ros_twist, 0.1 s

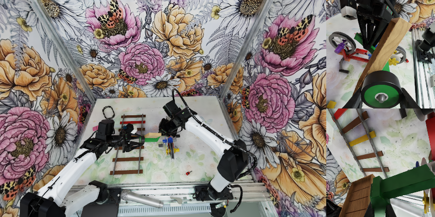R 276 -19 205, 7 54 -84, -34 -78 -53, 14. L 221 91 230, 16 -91 -39, -97 -23 12, 47. Camera -98 -26 885, 63 -1 -77, -3 -100 0

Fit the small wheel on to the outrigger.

right_twist: {linear: {x: 0.000, y: 0.000, z: 0.000}, angular: {x: 0.00, y: 0.00, z: 0.00}}
right_gripper: {position: 0.000}
left_twist: {linear: {x: 0.000, y: 0.000, z: 0.000}, angular: {x: 0.05, y: -0.08, z: 0.01}}
left_gripper: {position: 0.003}
